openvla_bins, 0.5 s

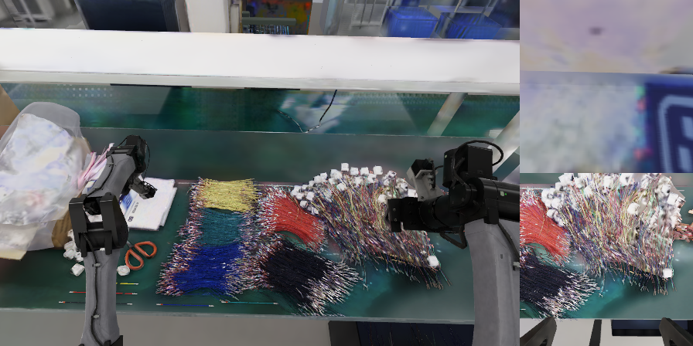R 336 103 615, 1 26 97, 100 3 -2, 92. L -511 52 959, -68 40 62, -10 78 -61, 24. Camera 820, 2 -68 -74

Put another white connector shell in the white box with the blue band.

128 128 128 128 128 128 255 124 133 135 126 139 117 57
